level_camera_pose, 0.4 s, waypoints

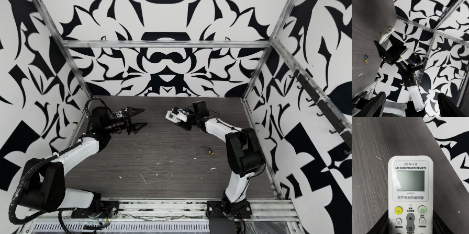R 26 738 566, -65 60 46, 35 -30 89, 50. L -145 607 478, 91 9 41, -6 -94 33, 76. Camera 871, 1 78 62, 100 -1 0
R506684392435560546535470589050 L464652369591509541494406533076

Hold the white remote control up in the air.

R493661384413531539500422562039 L466650367593507536493407537075
